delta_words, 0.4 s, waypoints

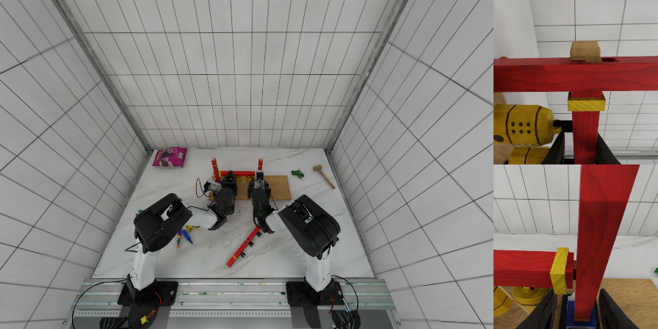R 51 690 480, 1 16 99, 100 -1 -1, 42. L -79 657 491, 3 2 100, 1 -100 2, 29. Camera 794, -1 77 64, 100 1 0

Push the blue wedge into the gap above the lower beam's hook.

R right 20 up 16 near 31 tipnear 1 ccw 5 tipleft 1 open 1 L right 2 near 43 tipnear 1 cw 1 tipleft 6
